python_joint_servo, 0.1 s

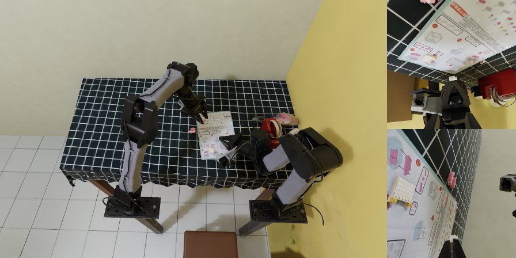R joints 21 96 14 59 -31 -101, 282 -72 59, 54 77 -34, 23 26 94, 3. L joints -25 126 115 -81 37 -74, 336 13 133, -29 -52 -80, 78 -61 11, 28. Camera -174 30 879, 52 2 -85, 3 -100 -1
right.servo_j([0.371, 1.676, 0.240, 1.022, -0.544, -1.769])
right.gripper.move(0.003)
left.servo_j([-0.438, 2.192, 2.009, -1.422, 0.650, -1.297])
left.gripper.move(0.028)

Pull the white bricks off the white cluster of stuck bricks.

right.servo_j([0.367, 1.653, 0.235, 1.081, -0.586, -1.772])
right.gripper.move(0.001)
left.servo_j([-0.455, 2.228, 2.028, -1.443, 0.711, -1.360])
